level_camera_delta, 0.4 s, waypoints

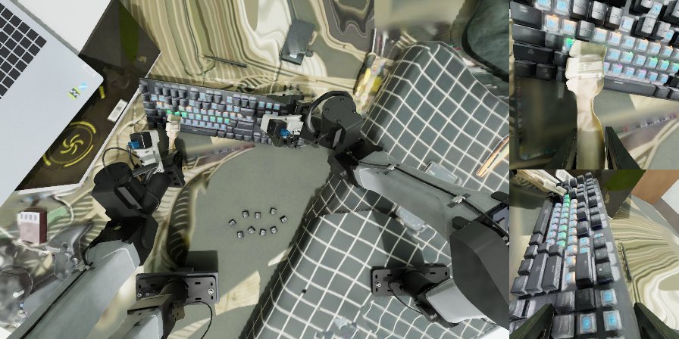R 41 522 128, -82 40 41, 21 -45 87, 75. L -198 541 27, 17 71 68, 98 -22 -2, 26. Camera 605, 1 100 -3, 100 -1 0

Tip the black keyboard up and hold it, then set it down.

R500500500500500500487 L555489496497505495474
